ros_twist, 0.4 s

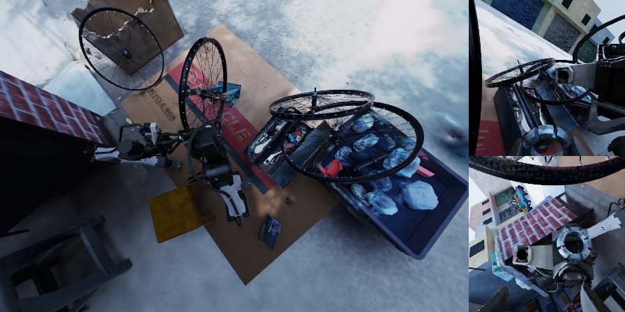R 111 -68 490, 22 93 -30, -51 -15 -85, 61. L 120 -16 438, 53 -85 7, -75 -42 51, 38. Camera 2 -359 1003, 16 15 -98, 23 -97 -11

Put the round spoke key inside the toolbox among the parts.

right_twist: {linear: {x: 0.000, y: 0.000, z: 0.000}, angular: {x: 0.00, y: 0.00, z: 0.00}}
right_gripper: {position: 0.060}
left_twist: {linear: {x: 0.000, y: -0.001, z: -0.007}, angular: {x: 0.02, y: 0.01, z: -0.01}}
left_gripper: {position: 0.028}
